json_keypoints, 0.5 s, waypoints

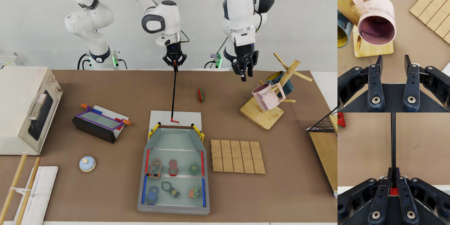R 181 47 54, 23 13 -96, -9 -98 -15, 9. L 406 338 229, 33 29 -90, 61 -79 -3, 40. Camera 1060 -9 886, -58 1 -82, 1 100 1
{"right": {"points": [152.7, 31.9, 169.6, 182.2, 61.6, 56.2, 179.7, 32.9, 51.8]}, "left": {"points": [366.8, 302.8, 336.6, 424.5, 313.8, 227.7, 387.6, 361.5, 229.7]}}

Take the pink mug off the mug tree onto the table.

{"right": {"points": [152.6, 31.9, 168.9, 181.4, 57.2, 54.7, 179.7, 37.5, 51.7]}, "left": {"points": [391.8, 318.5, 338.0, 454.6, 332.8, 232.3, 415.7, 378.7, 232.6]}}
